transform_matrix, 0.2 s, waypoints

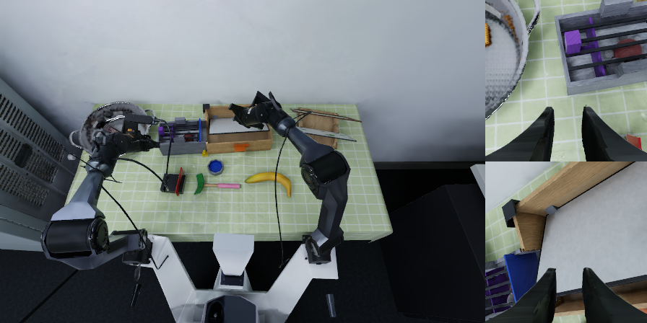R 439 -32 164, 45 41 -79, -23 -80 -55, 17. L 327 288 183, 56 -7 -83, -12 -99 0, 20. Camera -142 -29 938, 46 -2 -89, 0 -100 2
right matrix: 0.864 -0.234 0.446 0.439 -0.430 -0.803 0.412 -0.032 0.262 -0.548 -0.795 0.164; gripper: 0.017
left matrix: 0.822 -0.121 0.556 0.327 -0.100 -0.993 -0.068 0.288 0.560 0.000 -0.828 0.183; gripper: 0.020

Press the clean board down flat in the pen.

right matrix: 0.936 -0.018 0.351 0.445 -0.114 -0.961 0.254 -0.032 0.333 -0.278 -0.901 0.143; gripper: 0.000
left matrix: 0.823 -0.121 0.555 0.327 -0.099 -0.993 -0.070 0.288 0.560 0.003 -0.829 0.183
